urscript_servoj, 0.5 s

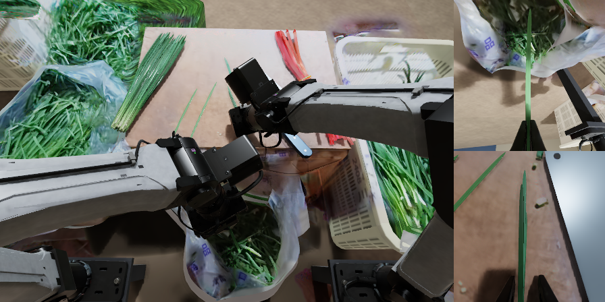R joints 40 115 70 -18 10 19, 370 -35 23, 46 17 -87, 32 -95 -1, 26. L joints -60 99 58 -42 20 -88, 106 7 39, -24 -27 -93, 46 -88 13, 5. Camera 40 11 561, 41 0 -91, 1 -100 0
servoj([0.7064, 2.0024, 1.2276, -0.3096, 0.1767, 0.3277]) # right
rq_move(186) # right
servoj([-1.0525, 1.7283, 1.0158, -0.7340, 0.3523, -1.5445]) # left
rq_move(241) # left

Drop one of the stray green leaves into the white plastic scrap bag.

servoj([0.7098, 1.9988, 1.2479, -0.2716, 0.2100, 0.3446]) # right
rq_move(185) # right
servoj([-1.0445, 1.7537, 0.9659, -0.5980, 0.3865, -1.5793]) # left
rq_move(248) # left
